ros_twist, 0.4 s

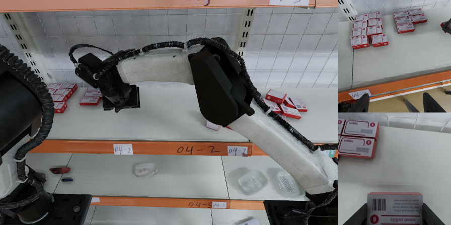R 342 177 46, 62 8 -78, 13 -99 0, 64. L 165 414 140, 75 -14 -64, -18 -98 0, 68. Camera -178 -6 473, 74 5 -67, 4 -100 -3

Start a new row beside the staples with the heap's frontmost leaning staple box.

right_twist: {linear: {x: 0.027, y: -0.015, z: -0.033}, angular: {x: -0.05, y: -0.02, z: -0.06}}
right_gripper: {position: 0.051}
left_twist: {linear: {x: 0.000, y: -0.001, z: 0.001}, angular: {x: 0.00, y: 0.00, z: 0.01}}
left_gripper: {position: 0.069}
